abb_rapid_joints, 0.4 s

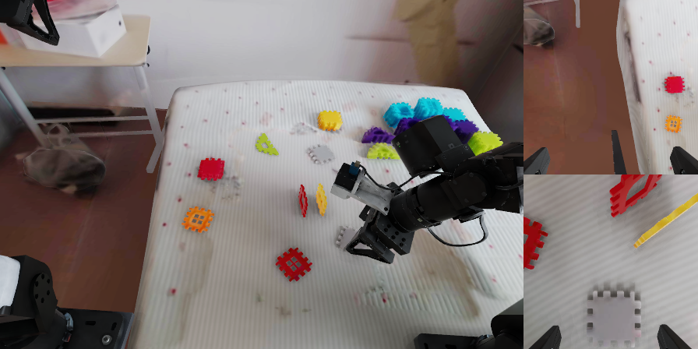R joints 29 71 29 -26 -16 -32, 192 -152 41, 18 42 -89, 89 -45 -3, 76. L joints 13 77 99 -84 7 12, 276 350 321, 47 -2 -88, -3 -100 1, 94. Camera -99 22 501, 67 1 -75, 5 -100 3
T_ROB_R: MoveAbsJ [28.6,71.3,28.9,-26.1,-16.1,-31.5], vmax, fine, tool0;
T_ROB_R: g_MoveTo 75.5;
T_ROB_L: MoveAbsJ [12.5,77.1,98.9,-84.5,7.1,12.0], vmax, fine, tool0;
T_ROB_L: g_MoveTo 94.5;

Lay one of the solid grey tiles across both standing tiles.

T_ROB_R: MoveAbsJ [28.5,73.2,26.4,-20.7,-14.9,-31.4], vmax, fine, tool0;
T_ROB_R: g_MoveTo 75.9;
T_ROB_L: g_MoveTo 94.6;
